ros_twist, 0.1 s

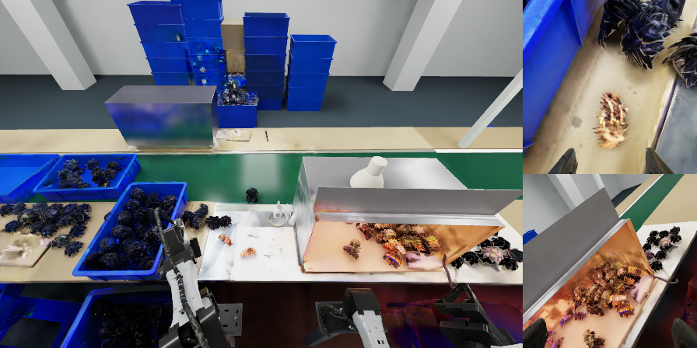R -55 -340 369, 71 -68 -17, -67 -59 -45, 93. L 218 339 68, 59 22 -78, 36 -93 0, 54. Camera -129 73 805, 71 -2 -71, -2 -100 1

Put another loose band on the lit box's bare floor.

right_twist: {linear: {x: 0.000, y: 0.000, z: 0.000}, angular: {x: 0.00, y: 0.00, z: 0.00}}
right_gripper: {position: 0.093}
left_twist: {linear: {x: 0.042, y: 0.011, z: -0.074}, angular: {x: -0.03, y: 0.07, z: -0.09}}
left_gripper: {position: 0.054}
